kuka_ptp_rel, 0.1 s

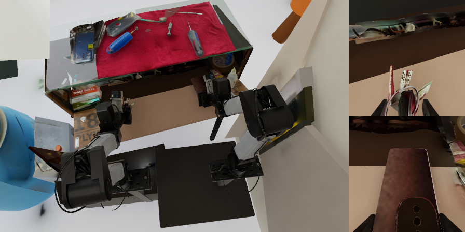R joints 7 92 27 23 -3 -1, 364 -171 76, 73 15 -66, 18 -98 -3, 76. L joints 5 67 12 22 14 7, 310 214 118, 83 -17 -53, -19 -98 2, 44. Camera -165 25 889, 46 -3 -88, -11 -99 -2

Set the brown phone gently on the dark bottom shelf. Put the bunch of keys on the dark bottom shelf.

R: PTP_REL {A1 -0.03, A2 -0.02, A3 -0.06, A4 -0.07, A5 -0.12, A6 -0.03}
R: GRIP(34.6)
L: PTP_REL {A1 -0.15, A2 -0.18, A3 -0.12, A4 0.09, A5 -0.20, A6 -0.17}
L: GRIP(0.0)
